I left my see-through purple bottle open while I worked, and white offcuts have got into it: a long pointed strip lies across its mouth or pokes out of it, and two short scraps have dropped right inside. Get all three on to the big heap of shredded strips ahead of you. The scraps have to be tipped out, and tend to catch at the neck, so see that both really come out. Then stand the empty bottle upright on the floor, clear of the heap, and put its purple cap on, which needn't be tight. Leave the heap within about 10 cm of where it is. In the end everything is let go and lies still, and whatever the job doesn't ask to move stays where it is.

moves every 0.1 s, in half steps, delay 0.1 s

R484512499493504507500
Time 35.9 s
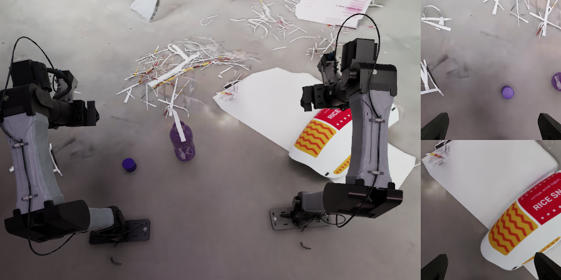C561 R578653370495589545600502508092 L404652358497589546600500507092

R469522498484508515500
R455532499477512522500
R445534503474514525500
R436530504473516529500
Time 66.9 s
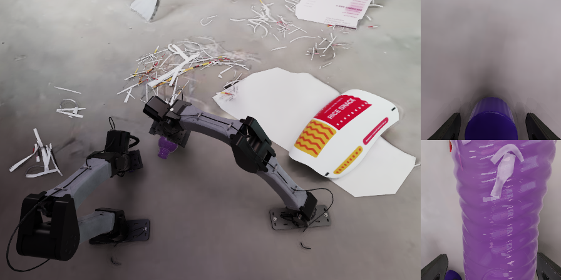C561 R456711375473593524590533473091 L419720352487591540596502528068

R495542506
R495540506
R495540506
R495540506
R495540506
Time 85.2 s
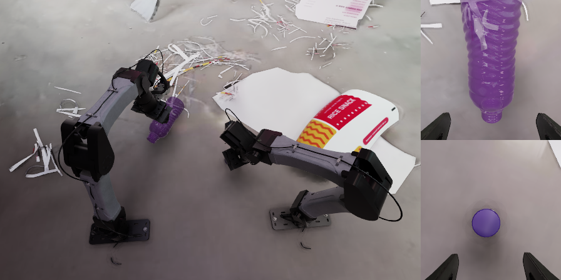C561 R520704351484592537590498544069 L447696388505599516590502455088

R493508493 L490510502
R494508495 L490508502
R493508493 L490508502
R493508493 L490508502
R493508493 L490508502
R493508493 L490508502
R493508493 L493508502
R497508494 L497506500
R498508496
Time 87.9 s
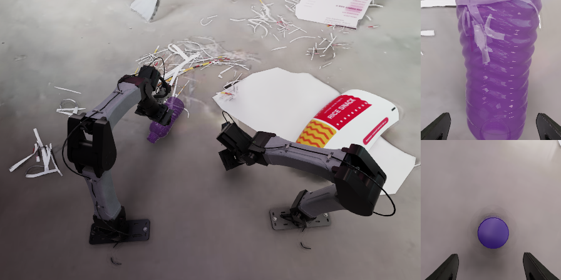C561 R516709353482591538590500544069 L447708392507598518590501456088

R496566521494498497495 L507568496499500499500
R499558521494498497495 L505560494
R503540514 L505542491
R506524508 L505528488
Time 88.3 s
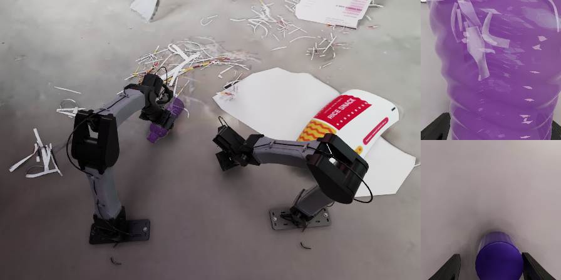C561 R514720356482592536590500543065 L448717394508598519590501456088

R507510504499498499494 L505518488
R506504505500498500494 L504514490
R507504504 L502514489
R507504504 L504514487
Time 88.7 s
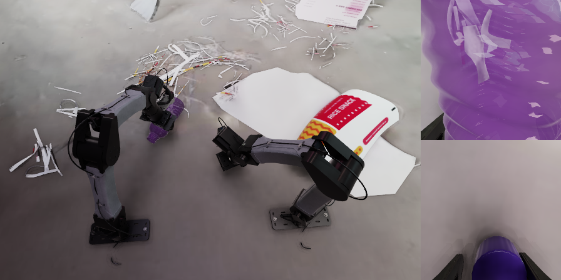C561 R514721356482592536590500544059 L448719394508598519590501456088

R507504504 L504514487
R507504504 L504512487
R509504503499498499494 L504512490497500500494
R509504503499498499494 L504512490497500500494
R507502504499498499488 L504512490497500500488
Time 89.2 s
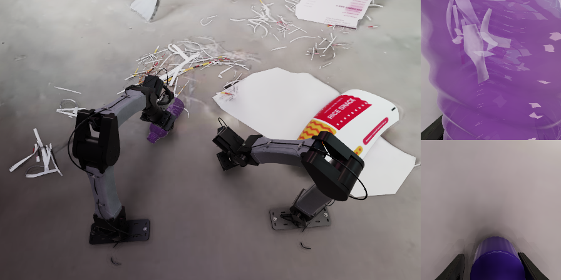C561 R514722356482592536590500544055 L448719394508598518590501456085

R507502504499498499488 L502512489497500500488
R507502504499498499488 L502512489499500501488
R507502504499500499488 L502512489499500501488
R506502505499500499494 L501512490497498500494
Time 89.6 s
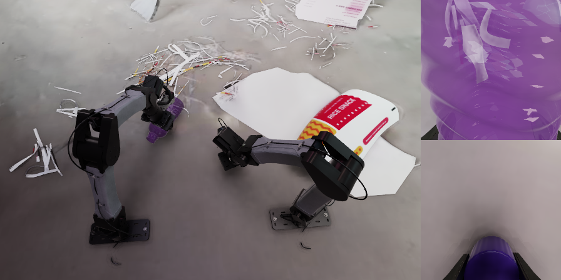C561 R514722356482592536590500544046 L448719394509598518590500456078

R506502505499500499494 L500512489497498500494
R506492505499500499494 L501494490499498501494
R506482505499500499504 L501478490499500501504
R506460505 L500456492497500503500
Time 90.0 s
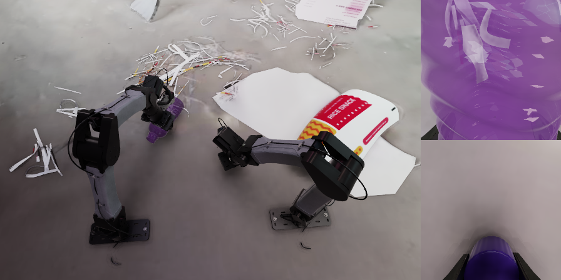C561 R514722356483592535590500544046 L448719394509598518590500456078

R504438507 L501434496497498503500
R496416513 L503414508
R485398522509500511500 L506402520507498501500
R482414525510500512500 L505422518508498500500
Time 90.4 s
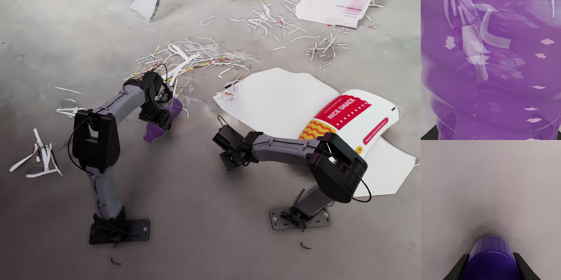C561 R517717354488594531590497544046 L447713391507599510590498456078

R487442520509500511500 L505448521511498500500
R493464516506500508500 L503472511508498500500
R495468514504500507500 L502476507507498501500
R495468514504500507500 L502476507507498501500
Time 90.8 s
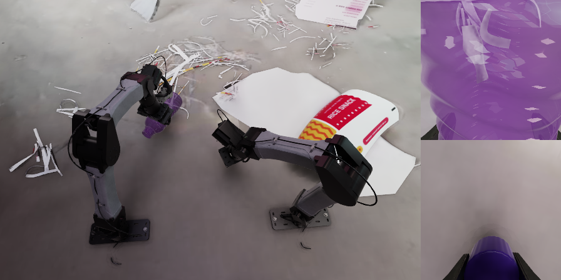C561 R515712355486593533590498544046 L447707392507599512590499456078

R495468514504500507500 L502476507507498501500
R495468514504500507500 L502476507507498501500
R495468514504500507500 L502476507507498501500
R493472513504498507500 L502476507507498501500
R496474510506498505500 L502480507507500501500
R496474510506498505500 L503482503
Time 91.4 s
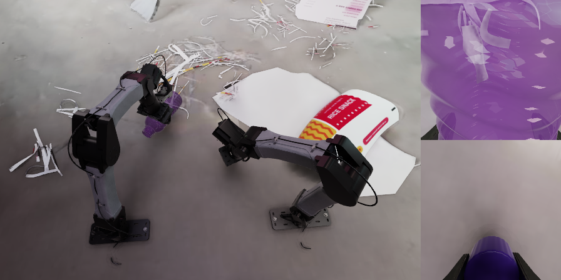C561 R515711356485593533590499544046 L448707393507599512590499457078

R496476510504498504500 L501484501
R496478510504498504500 L504486501
R496478510504500504500 L504484501
R496478510504500504500 L504486501
R495478512504500504500 L503484503
R496478510504500504500 L503484503
R496478510504500504500 L503484503
R496478510504500504500 L503486500
R496478510504500504500 L503486500
R496478510504500504500 L503486500
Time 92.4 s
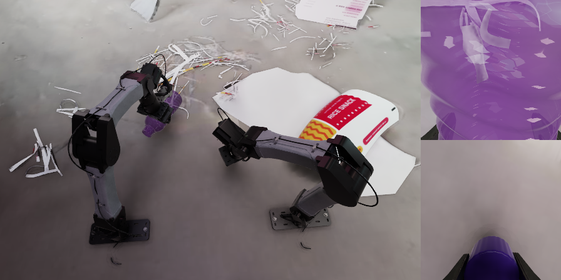C561 R515711356485593533590499544046 L448706393507599513590499457078

R496480510504500504500 L503486500
R499486507 L503486500
R499494504 L503486500
L503488500
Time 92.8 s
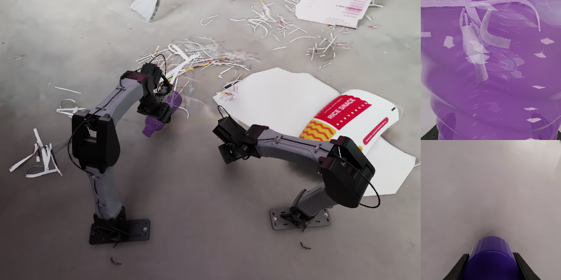C561 R515709357483592535590500544046 L448706393507599514590500457078

L500494500
hold
hold
hold
